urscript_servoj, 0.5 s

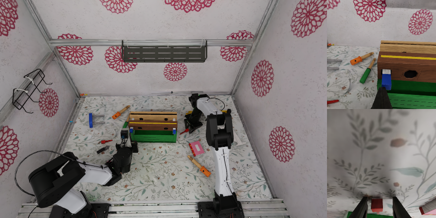R joints 7 140 116 -73 -13 68, 434 -212 14, -13 21 -97, -88 -47 2, 37. L joints -48 92 22 57 -47 -10, 328 125 139, 99 0 -14, 0 -100 0, 0. Camera -117 -51 881, 64 0 -77, -1 -100 -1
servoj([0.1170, 2.4508, 2.0235, -1.2694, -0.2274, 1.1910]) # right
rq_move(151) # right
servoj([-0.8325, 1.6105, 0.3767, 0.9996, -0.8261, -0.1828]) # left
rq_move(255) # left

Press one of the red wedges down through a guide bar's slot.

servoj([0.1293, 2.4406, 2.0185, -1.2542, -0.2265, 1.2029]) # right
rq_move(154) # right
